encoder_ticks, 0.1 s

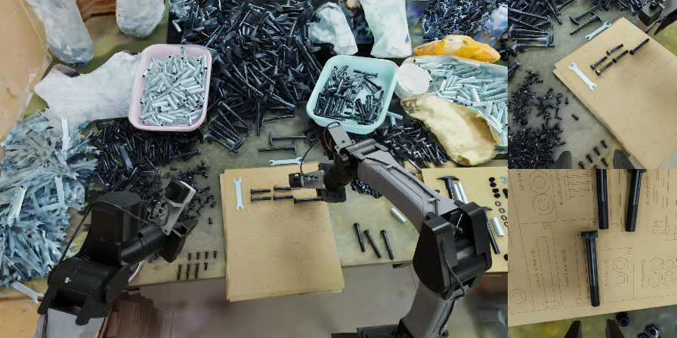R joints 17 114 90 -57 -8 -68, 384 -162 84, 9 18 -98, 99 -8 8, 20. L joints -18 60 65 -49 18 16, 268 175 268, 55 -49 -68, -66 -75 0, 34. Camera 46 48 870, 48 -3 -88, -8 -100 -1
2247,3340,3072,1394,1960,1277,20,1843,2732,2787,1488,2250,2233,34

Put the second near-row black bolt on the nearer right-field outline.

2208,3128,2845,1514,2001,1593,20,1843,2732,2787,1488,2250,2233,34
